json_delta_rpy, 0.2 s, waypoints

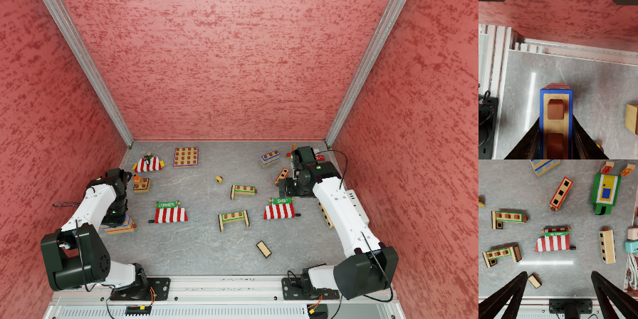R 287 -256 199, 32 0 -95, 0 -100 0, 93. L 210 433 105, -11 41 -91, 99 14 -5, 31. Camera -122 -36 893, 63 -1 -77, -1 -100 1

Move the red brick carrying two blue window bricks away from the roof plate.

{"right": {"position": {"x": 0.0, "y": -0.2, "z": 0.0}, "rotation": {"roll": 0.0, "pitch": 0.0, "yaw": -0.1}}, "left": {"position": {"x": -0.2, "y": 1.4, "z": -2.8}, "rotation": {"roll": 1.0, "pitch": -2.3, "yaw": 1.0}, "grip": 0.19}}
